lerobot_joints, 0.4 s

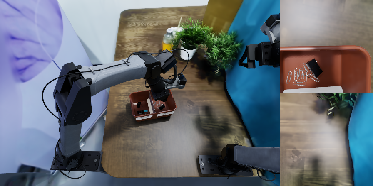R joints -13 77 99 -83 -7 -12, 277 -355 322, 49 0 -87, 1 -100 0, 91. L joints -50 118 100 -57 15 25, 258 -72 115, -4 -36 -93, -97 -20 12, 16. Camera -73 4 667, 55 5 -84, 3 -100 -4
{"right_j1.pos": -13.2, "right_j2.pos": 76.7, "right_j3.pos": 98.5, "right_j4.pos": -83.1, "right_j5.pos": -6.5, "right_j6.pos": -11.9, "right_grip.pos": 99, "left_j1.pos": -50.3, "left_j2.pos": 118.3, "left_j3.pos": 100.3, "left_j4.pos": -56.8, "left_j5.pos": 15.4, "left_j6.pos": 24.8, "left_grip.pos": 17}

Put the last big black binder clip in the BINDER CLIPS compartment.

{"right_j1.pos": -13.2, "right_j2.pos": 76.7, "right_j3.pos": 98.5, "right_j4.pos": -83.1, "right_j5.pos": -6.5, "right_j6.pos": -11.9, "right_grip.pos": 100, "left_j1.pos": -48.9, "left_j2.pos": 107.1, "left_j3.pos": 82.5, "left_j4.pos": -41.7, "left_j5.pos": 15.5, "left_j6.pos": 23.7, "left_grip.pos": 32}
